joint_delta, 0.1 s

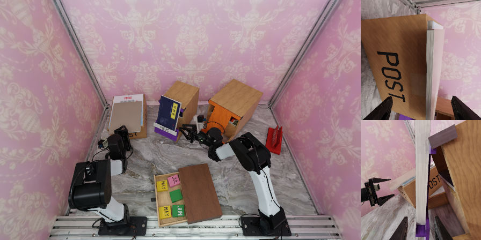R joints 30 132 64 73 -30 27, 446 49 129, 50 86 7, 81 -43 -41, 32. L joints 8 91 28 43 0 -88, 416 362 117, 94 13 -32, 32 2 95, 78. Camera -122 61 885, 63 0 -77, 0 -100 0

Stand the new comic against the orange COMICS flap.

R500500500500500500501 L499493502526511492499
